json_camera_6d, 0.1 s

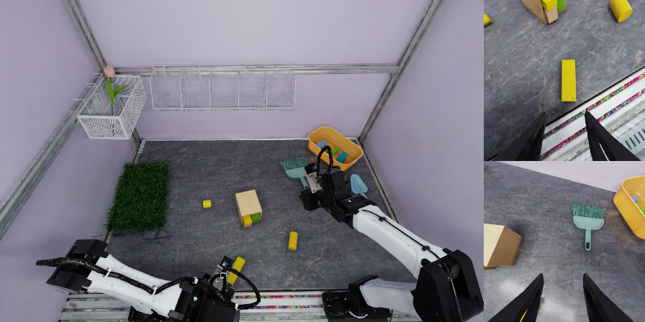R 235 118 865, -24 -3 97, 94 -27 22, 54. L -60 386 741, 27 10 96, 88 38 -29, 53. Camera 878, 0 -64 -77
{"right": {"position": [0.235, 0.118, 0.865], "rotation": [-0.255, -0.962, -0.097, 0.936, -0.270, 0.223], "gripper": 0.054}, "left": {"position": [-0.060, 0.386, 0.741], "rotation": [0.395, -0.918, -0.015, 0.877, 0.382, -0.291], "gripper": 0.053}}

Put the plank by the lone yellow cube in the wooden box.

{"right": {"position": [0.235, 0.118, 0.865], "rotation": [-0.255, -0.962, -0.098, 0.936, -0.270, 0.223], "gripper": 0.055}, "left": {"position": [-0.039, 0.398, 0.770], "rotation": [0.388, -0.921, -0.019, 0.869, 0.372, -0.327], "gripper": 0.055}}
